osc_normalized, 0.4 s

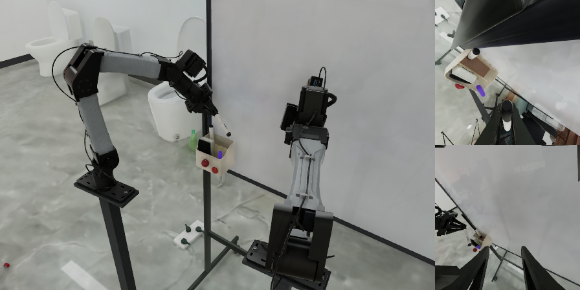R 262 -219 1240, 89 37 -28, 33 -93 -18, 53. L 352 104 1125, 51 -44 -74, 48 -56 67, 16. Camera -575 -426 1695, 73 40 -56, 49 -87 1

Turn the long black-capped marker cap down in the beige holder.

[-0.033, 0.352, -0.057, 0.192, -0.152, 0.194, -0.13, -0.034, 0.042, 0.019, -0.231, 0.181, 0.081, 1.00]
